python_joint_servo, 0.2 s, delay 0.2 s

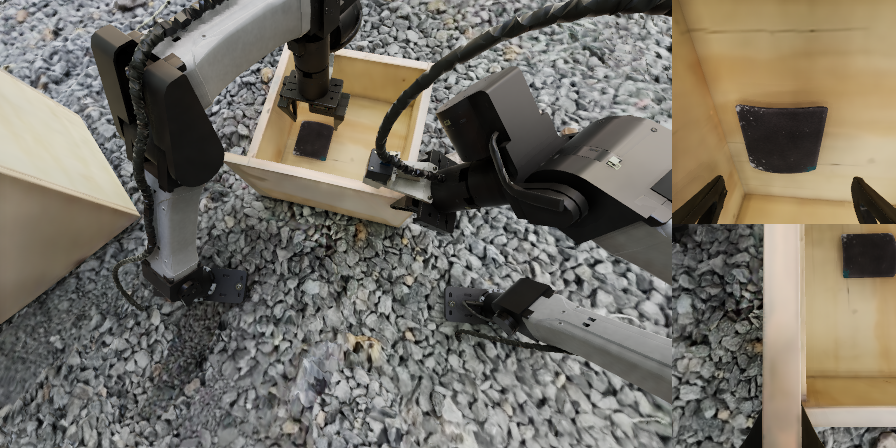R joints 43 70 58 -53 -18 -33, 167 -82 154, 8 50 -86, 99 -16 -1, 15. L joints -32 135 123 -85 0 -23, 362 85 72, -11 7 -99, -15 -99 -5, 89. Camera 41 -7 557, 19 6 -98, 8 -100 -5
right.servo_j([0.752, 1.216, 1.009, -0.933, -0.317, -0.581])
right.gripper.move(0.015)
left.servo_j([-0.557, 2.351, 2.141, -1.492, 0.000, -0.407])
left.gripper.move(0.089)

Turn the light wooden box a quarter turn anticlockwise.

right.servo_j([0.695, 1.237, 1.026, -0.981, -0.375, -0.726])
right.gripper.move(0.000)
left.servo_j([-0.566, 2.163, 2.104, -1.487, 0.017, -0.274])
left.gripper.move(0.088)
